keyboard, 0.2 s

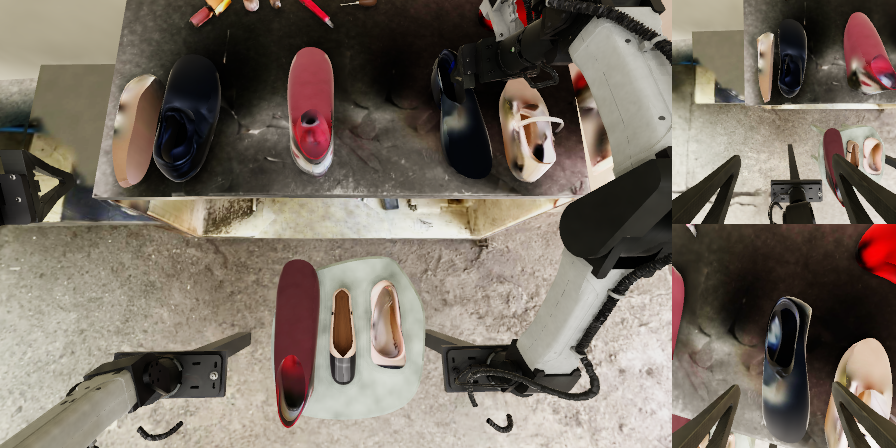R 277 503 421, -15 90 41, 97 5 24, 93. L -350 324 126, 0 89 46, 100 0 0, 93. Camera 638, 1 97 23, 100 -1 0

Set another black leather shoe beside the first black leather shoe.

R> a10 f23 w12 i2 l1
